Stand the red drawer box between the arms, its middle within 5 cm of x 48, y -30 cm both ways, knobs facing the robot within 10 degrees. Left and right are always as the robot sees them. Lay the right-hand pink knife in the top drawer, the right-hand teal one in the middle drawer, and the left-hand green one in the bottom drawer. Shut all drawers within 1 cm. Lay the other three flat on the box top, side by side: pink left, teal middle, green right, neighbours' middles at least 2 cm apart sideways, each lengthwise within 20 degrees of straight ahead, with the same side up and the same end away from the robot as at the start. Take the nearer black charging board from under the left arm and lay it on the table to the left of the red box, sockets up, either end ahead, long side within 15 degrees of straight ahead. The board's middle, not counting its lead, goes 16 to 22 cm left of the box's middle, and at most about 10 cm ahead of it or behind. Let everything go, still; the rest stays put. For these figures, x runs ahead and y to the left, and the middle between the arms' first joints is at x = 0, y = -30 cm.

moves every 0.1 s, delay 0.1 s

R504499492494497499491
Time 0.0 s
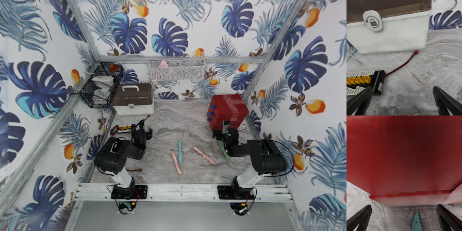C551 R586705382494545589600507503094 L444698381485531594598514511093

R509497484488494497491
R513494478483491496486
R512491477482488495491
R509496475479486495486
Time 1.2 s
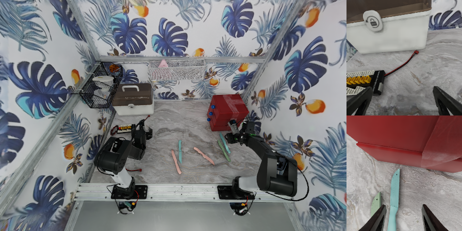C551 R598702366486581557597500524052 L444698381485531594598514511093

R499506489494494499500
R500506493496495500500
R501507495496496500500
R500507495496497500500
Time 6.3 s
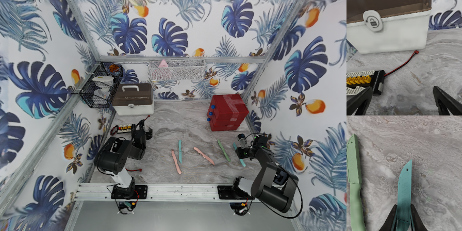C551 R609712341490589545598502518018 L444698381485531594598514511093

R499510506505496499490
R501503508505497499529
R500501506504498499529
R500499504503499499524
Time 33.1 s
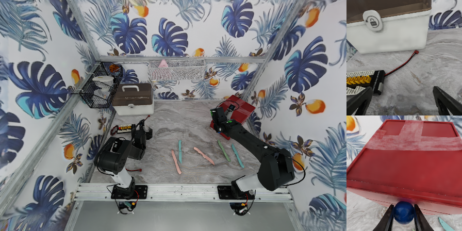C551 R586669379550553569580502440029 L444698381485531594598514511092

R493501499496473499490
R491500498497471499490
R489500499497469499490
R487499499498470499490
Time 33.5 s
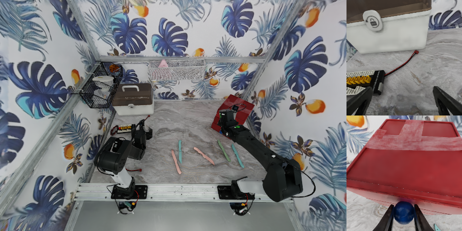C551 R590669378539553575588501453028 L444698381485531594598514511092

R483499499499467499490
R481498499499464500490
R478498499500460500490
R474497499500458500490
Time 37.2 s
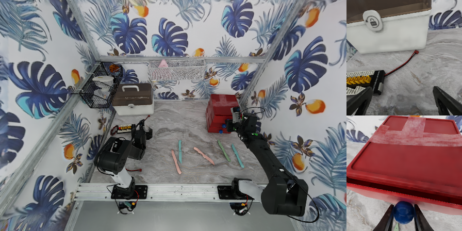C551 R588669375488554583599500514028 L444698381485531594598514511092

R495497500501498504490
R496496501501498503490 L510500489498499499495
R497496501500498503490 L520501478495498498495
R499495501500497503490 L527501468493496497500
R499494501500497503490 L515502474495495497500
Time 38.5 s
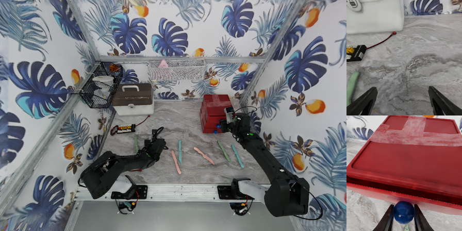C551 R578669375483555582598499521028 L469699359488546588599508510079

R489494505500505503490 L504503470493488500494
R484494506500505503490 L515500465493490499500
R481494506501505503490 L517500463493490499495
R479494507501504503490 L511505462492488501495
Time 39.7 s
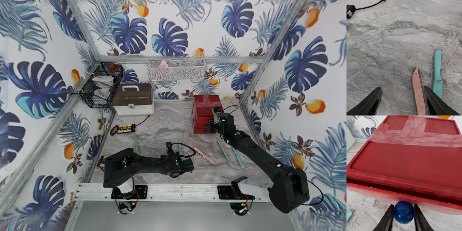C551 R560669374484555582598498521028 L493700332483563576597499523064

R481494508501505504490 L511501465492493503500
R478494508501504504490 L515501462492493503495
R477494508501504504490 L511502463492492504495
R477494508501504504490 L509502464492492504500
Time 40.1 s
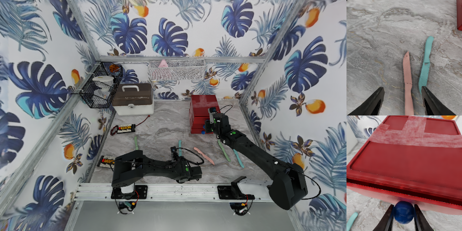C551 R555669374484555582598498521028 L501700324484568571597496526058

R473494508501505504490 L504512468492493505500
R469494508501505504490 L500522473493494506500
R466494508501505505490 L492520484496495507500
R465494508501505505490 L488511492498496508500
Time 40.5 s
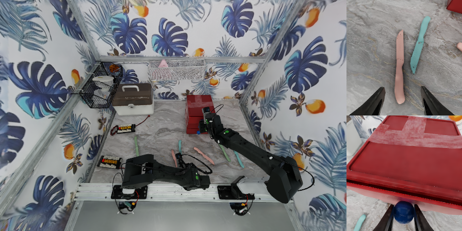C551 R546669374484555582598497521028 L509703314484574565595494530056

R466494508501505505490 L488501497499497506500
R469494508501506505490 L488498499500498506500
R478495509501506505490 L488498499500499507500
R481495509501507505490 L488497500500499507500
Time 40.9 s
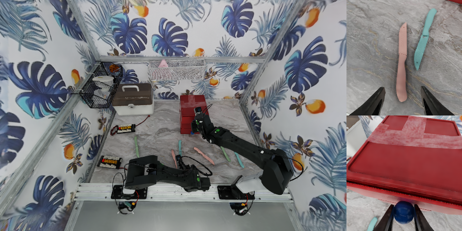C551 R534669374484555582598496522028 L509707312482576563594496533056

R484495510501508504490 L488497500500499507500
R484495511502509504490 L488497500501499507500
R489495510502508504490 L488497500501499507500
R492495510502507504490 L488497500501499507500
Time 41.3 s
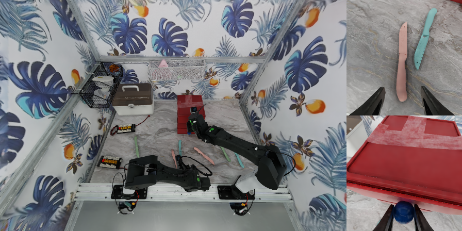C551 R528669375486555582598496520028 L509707312481576563594496533056

R493495510502508504490 L488497500501500507500
R491495510502508504490 L488497500501500508500
R490495510502508504490 L488497500501500508500
R492495511502510503490 L488497500501500508500
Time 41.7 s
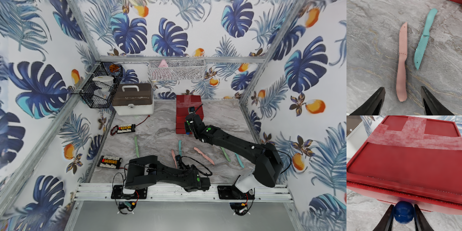C551 R526669375487555582598496518028 L509707312481576563594495534056

R493495512503513503490 L488497500501500508500
R496495511503512503490 L488497500501500508500
R501495511503511503490 L489497500501500507500
R505495511503510503490 L490497501501500506500
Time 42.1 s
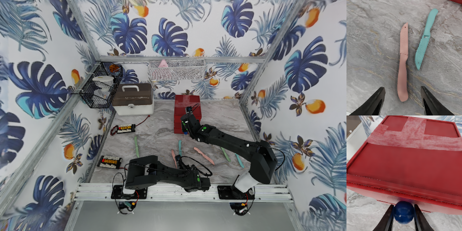C551 R522669375490555583599496514028 L508707312480575563594497534056

R505495511503509503490 L492497501501500505500
R505495510503509503490 L494498501501500504500
R505495510503508503490 L495498501501500503500
R505495510503509503490 L495498501
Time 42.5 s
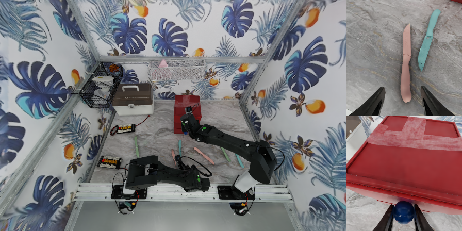C551 R522669375491555583599496514028 L507707311478575563594499534056

R505495511503509503490 L495498501
R505495511503509503490 L495498501
R505495510503508503490 L496498501
R505495510503508503490 L496498501
R505495511503508503490 L496498501
R505495511503508503490 L497498501
R505495510503508503490 L497498501
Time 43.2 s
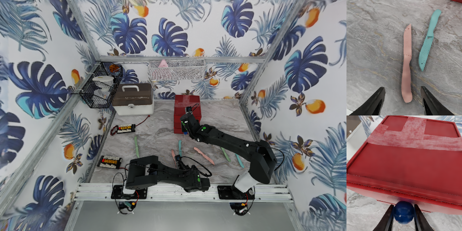C551 R522669375491555583599496514028 L507706311477575563594500534056

R505495510503508503490 L497499501
R505495511503508503490 L497499502
R505495511503508503490 L497499502
R505495510503508503490 L497499502
R505495510503508503490 L497499502
R505495511503508503490 L497499501
R505495511503508503490 L497499501
R505495511503508503490 L498499501
R505495510503508503490 L498499501
R505495510503508503490 L498499501
R505495510503508503490 L498499501
R505495510503508503490 L498499501
R505495510503508503490 L499499502
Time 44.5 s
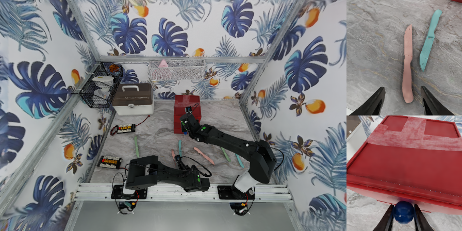C551 R522669375491555583599496514028 L507706311477575563594501534056

R506495510503508503490
R506495510503508503490
R506495510503508503490
R500495509502506503490
R495495507502503502490
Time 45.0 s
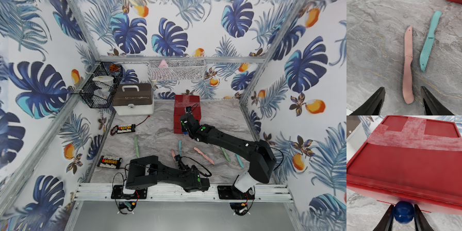C551 R522669375491555583599496513028 L506706312477574563594501534056

R490495506502501502490
R486495505502499502490
R487495505
R485495504501498501490
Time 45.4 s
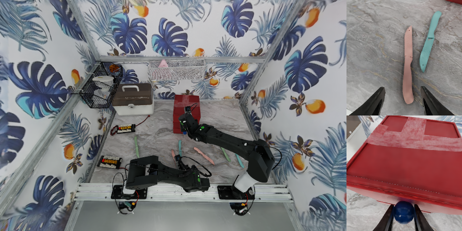C551 R521669376492555583599496513028 L506706312477574563594501534056

R484495503501497501490
R483495502501496501490
R486495502501496501490
R486495502501496501490
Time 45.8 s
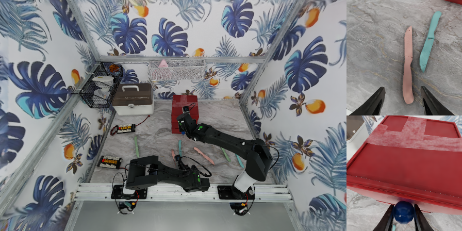C551 R518669376490556583599495515028 L506706312477574563594501534056

R484495502501496501490
R482495502501495501490
R482495501501494501490
R485495502501495501490
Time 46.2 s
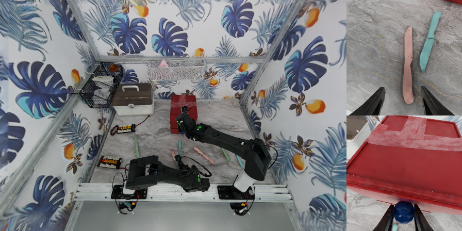C551 R516669375489556582598495517028 L506706312477574563594501534056

R488495502501496501490
R489495503501497501490
R490495503501497501490
R490495503501497501490
R491495503501497501490
R491495503501497501490
R491495503501497501490
R491495503501497501490
R491495503
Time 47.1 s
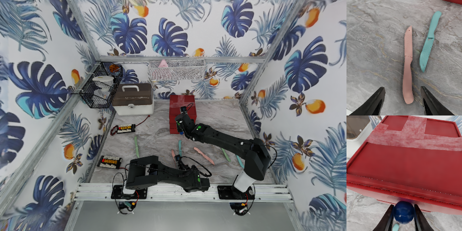C551 R515669375487556582598495518028 L506706312477574563594501534056

R492496502
R494496502
R496496502
R498496502
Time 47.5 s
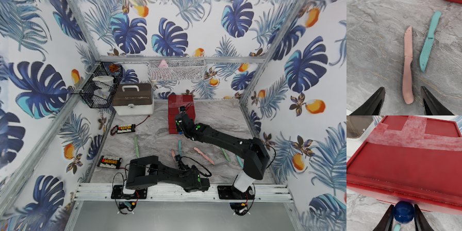C551 R513669375485556581598495521028 L506706312477574563594501534056

R498496502
R499496502
R499496502
R499496502
R499496502
R499496502
R499496502
R499496502
R499496502
R499496502
R499496501
R500496501
R500496501
R500496501
R500496501
R500497501501501501530 L500507507
R500498501501501501530 L500514515
R501498501501501501526 L500520518
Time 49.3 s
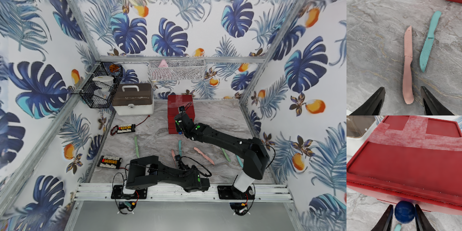C551 R511668375482556581597496525043 L507707312477574563594502533056

R511503504500506499500 L500524518
R516501491500507499500 L502522511
R518499476499507500500 L504519506
R519498472499507500500 L503514503
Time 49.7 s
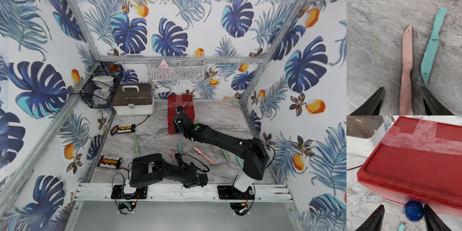C551 R509667374479556580596495528057 L506712316475574563594504534056

R533504470498507500500 L502512503
R548511476498508500500 L501512503
R561521482497510499500 L500513502
R564524488497510499500 L499511502
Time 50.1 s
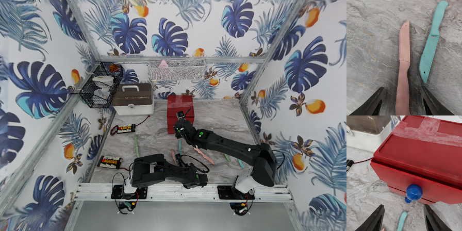C551 R511667363475556579594495533057 L507715317476574563594502533056

R563523493498510500500 L499509501
R562523495498509500500 L498509500
R549518497498508500500 L498509500
R548519496498508500500 L498509500498499499460
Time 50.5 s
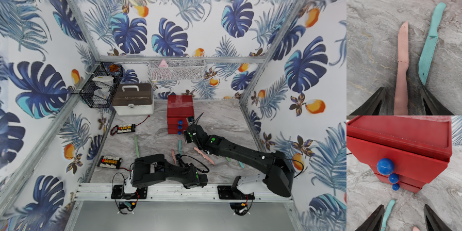C551 R525672359476558578595497532057 L507715317477573564595501532056

R550521494498507500500 L498509500498499499460
R559528491497508498500 L497509499498499500462
R550522494498508498500 L496509498498499500481
R547522493498507499500 L496509498498499499482
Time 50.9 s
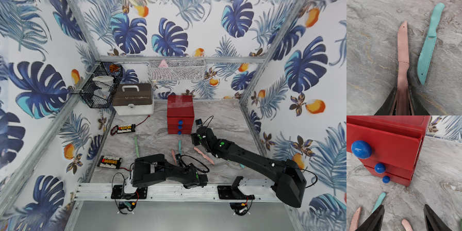C551 R536676357475558577595498532057 L507715318477573565595501532018

R549524493497507499500 L496509498498499499482
R558530490496507498500 L496509498
R547525491497507498500 L496509498
R545526490497506498500 L496509498
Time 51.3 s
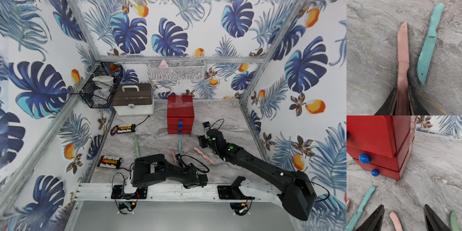C551 R547680355475558577595499532057 L507715318477573565595501532018

R546528489496506499500 L497509498497499500490
R554532487495506499500 L497509498497499499490
R545527488495507499500 L497509498497499499490
R541528487495505498500 L496496498497499500490
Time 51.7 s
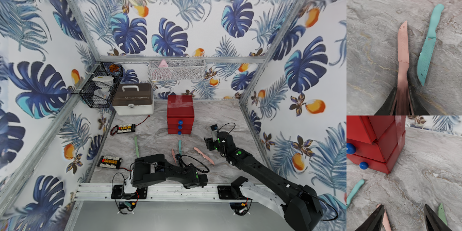C551 R558684353475558578595499531057 L507715318477572565595501532018

R543533485494504498500 L496483499497499499490
R552539482492505498500 L496470499497499499490
R542533484493505499500 L497469499497499499490
R536533482492502499500 L500459504498500498490
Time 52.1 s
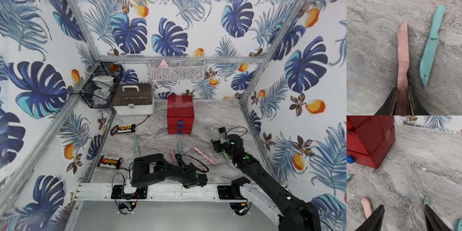C551 R568687352476557579595498530057 L506714318476573564595503532018

R537538479490501499500 L499455507498501498490
R545543477489503500500 L497449511498502499490
R533539477489503500500 L497458508
R519541478490500501500 L497457509499503499490
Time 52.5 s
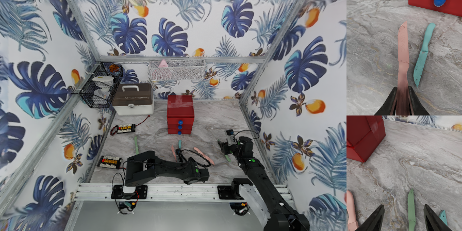C551 R582691350479557579596496528057 L507702320478574564595501532018

R511544480491500502500 L495457510499504500490
R515549481491502503500 L495450513499504500490
R516540485492505502500 L497455511500503498490
R511528489493505502500 L496454511500504498490
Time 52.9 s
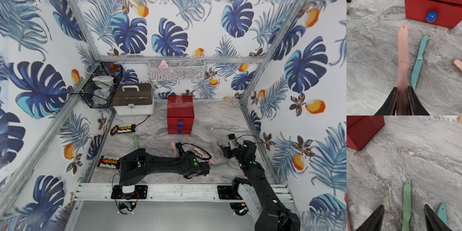C551 R585699347476560577594497533057 L507691324479574564596502529018

R507518491495505502500 L495454511500504500490
R507517490495506503500 L495448514500505500490
R507518489494507503500 L496454512501504498490
R507520488493507503500 L493454513501504498490
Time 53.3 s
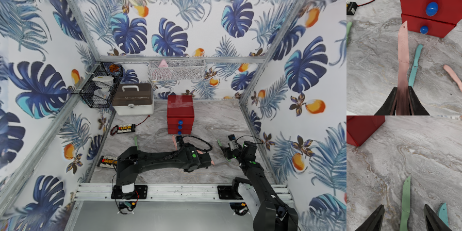C551 R586700347474559576594496535057 L507680327481575564597503526018

R508521488492508503500 L492454514501504499490
R508521487492508503500 L494448518501505499490
R508522487491509503500 L495455514501504498490
R508522487491509503500 L493457516501505498490
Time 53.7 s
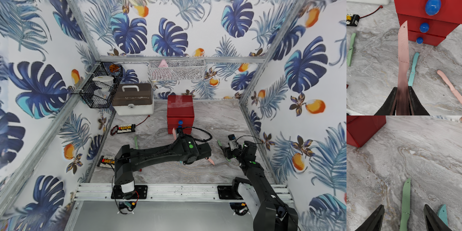C551 R586700347473558577593495536057 L507668332483575564597503523018

R508522487491509503500 L492459520501505499490
R510522487491509503500 L492455525501506498490
R510522487491509503500 L495461520501505497490
R508519488492508503500 L495468522500506498490
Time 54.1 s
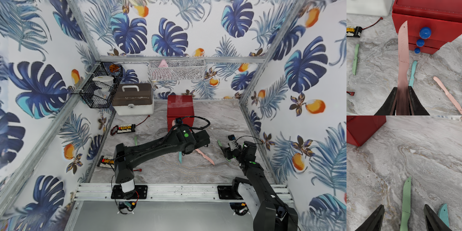C551 R586701347474559576593496536057 L505658340484574565598503520018

R507517490493508503500 L496472526499507499490
R507516490493508503500 L496471534499507498490
R507516490493508503500 L500477528500506498490
R507515491493508502500 L502486530500507498490
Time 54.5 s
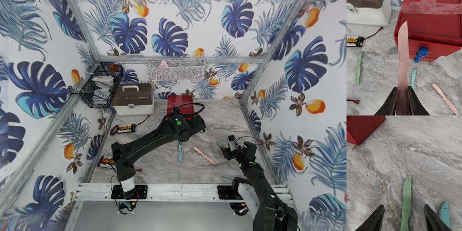C551 R586702346474560576594496535057 L502649349486574565598503517018

R507515491493507502500 L503492534500508498490
R508515491493508502500 L503492542500508497490
R508515491493508503500 L506490537502506495490
R507515491493507503500 L509491538503507493490
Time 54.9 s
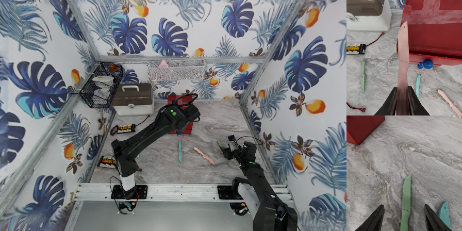C551 R586702346474560576594496535057 L498649359485576563599508514018

R507515491493507503500 L510494540503508493490
R507515490493507503500 L509495546503508493490
R506514491494507502500 L509493541504506493490
R506515490493507503500 L510492541505507492490
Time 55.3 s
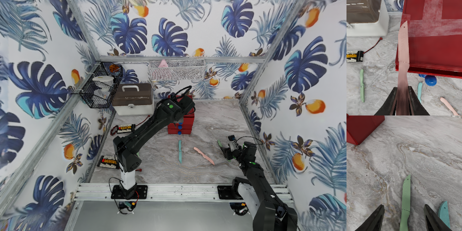C551 R586702346474560576594496535057 L496651370487578562599509510018

R506515491493507503500 L511491540505508492490
R507515491493507503500 L511490542506507492490
R506515490493507503500 L509490541506506492490
R506515490493507503500 L511489530506505492490
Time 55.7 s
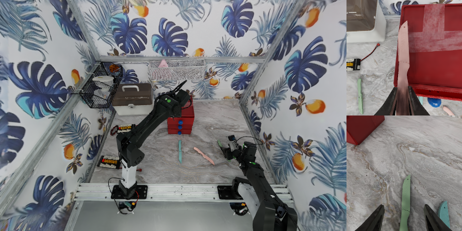C551 R586702346474560576594496535057 L495653381490578561599508506018

R506515490493507503500 L512490524506505492490
R506515491493507503500 L513490522506504492490
R506515490493507503500 L512491522507503492490
R506515490493507503500 L511492522507502492490
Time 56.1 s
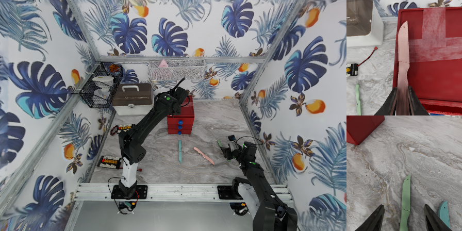C551 R586702346474560576594496535057 L496655386492579561600508503018

R506515490493507503500 L510492520507502493490
R506515491493507503500 L510492519506502493490
R506515490493507503500 L510495518506502493490
R505514491494506502500 L510495518506502493490
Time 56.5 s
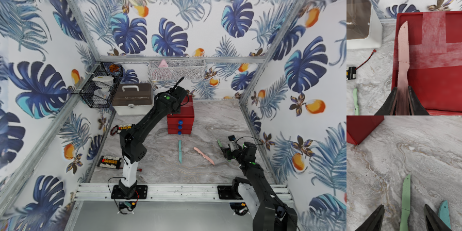C551 R586702346474560576594497534057 L496656389493579561600507502018

R505512492494506502500 L510492517506502493490
R505512492494505501500 L509492514506502494490
R505512493494505501500 L509492512505501494490
R505512493495505501500 L509491511505501494490
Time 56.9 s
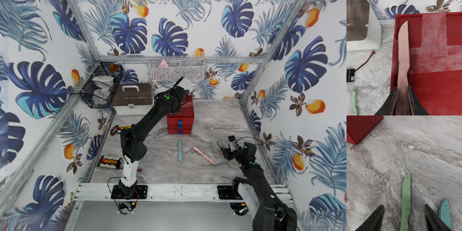C551 R586703346475560576594498533057 L496657391494578562600507502018

R505511493495505501500 L509491510505501494490
R505511493495505501500 L509491510505501494490
R505511493495505501500 L509490510505501494490
R505511493495505502500 L509490510505501494490
R505511493495505502500 L509490510505501494490
R504511493495505502500 L509490510505501494490
R504511493495504502500 L509490510505501494490
R504511493495504502500 L508490509505501494490
R504511493495504501500 L506491507504501495490
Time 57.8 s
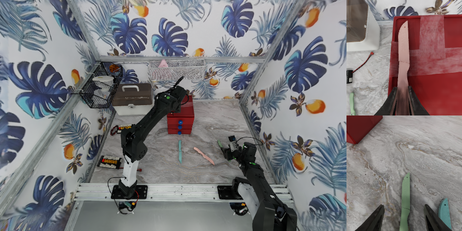C551 R587703346475560576595498533057 L497657392495578563600505501018

R503511493495504501500 L504492504503500496490
R503511493495504501500 L502493502503500497490
R504511493495504501500 L502493502502500498490
R505511493495505501500 L501494502
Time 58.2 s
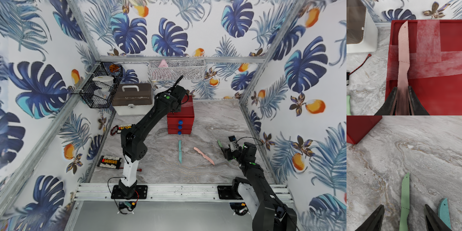C551 R587703346476560576595498532057 L498656393497577564600503501018

R504511493495505501500 L501494501
R504511493495504501500 L500495500
R504511493495505502500 L500496500
R504511493495504502500 L500496500
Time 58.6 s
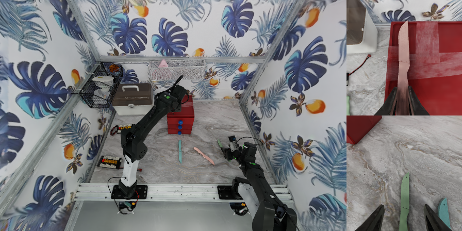C551 R587703346476560576595497532057 L498656393498577564600502501018

R503511493495504502500 L500496500
R503511493495504502500 L500496500
R503511493495504502500 L500496500
R503511493495504502500 L500496500
R503511493495504502500 L500496500
R500520501495503502500 L499503500502501499490
R498528509495502502500 L499510499502502499490
R499531510495502501500 L498513498
R502527507498504500500 L498508497
R506515506503505499500 L499505495
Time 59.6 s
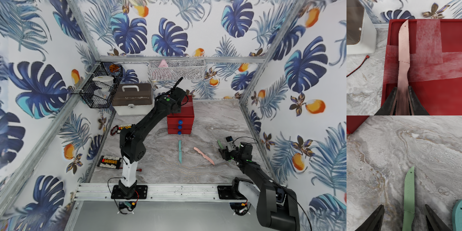C551 R585712347473566570594502534057 L498659394499575566600502500018

R507512506505505499500 L499504495
R506509504502505500500 L498503493497502500522
R506505502501505500500 L498503493497502501522
R506502501501505500500 L498503493497502501519
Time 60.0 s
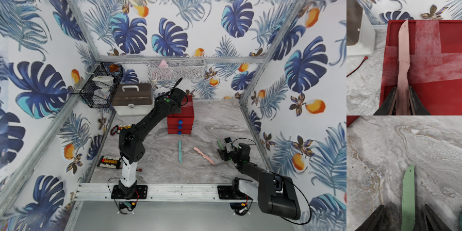C551 R585715349474564573594500534057 L499660395500574567600500500029

R505504498499504500500 L497503493
R505506496498504501500 L497503493
R504507495497504501500 L497503493
R504507495497504501460 L497502493
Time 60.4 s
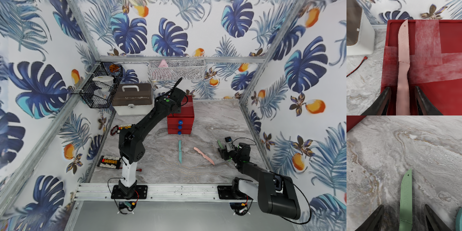C551 R586714350474562574594499534057 L499660395500575567600500499039

R503508495497504501460 L497503493
R504508495497504501460 L497503493
R504508494497504501482 L497503493
R504508494496504501483 L497503493
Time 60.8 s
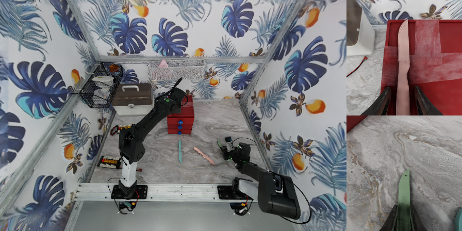C551 R586713350474561575594498534018 L499660395500575567600500499039

R504509494496504501484 L497503493
R504509494496504501484 L497503493
R504508494496504501490 L497489487
R504508494496504501490 L497475481
R504509493496504501490 L498472482
